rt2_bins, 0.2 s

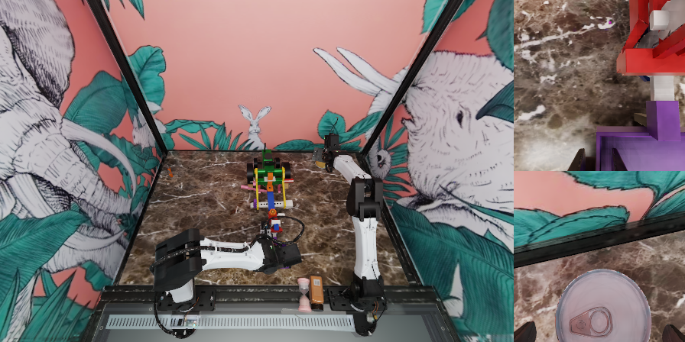R 647 -307 78, 70 -18 -70, -26 -97 -1, 90. L 157 26 60, 51 1 -86, 4 -100 1, 18. Camera -118 71 880, 63 -2 -77, 0 -100 2

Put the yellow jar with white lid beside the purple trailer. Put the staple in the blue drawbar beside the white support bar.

0 134 126 116 128 128 127 1 121 129 141 129 128 128 205
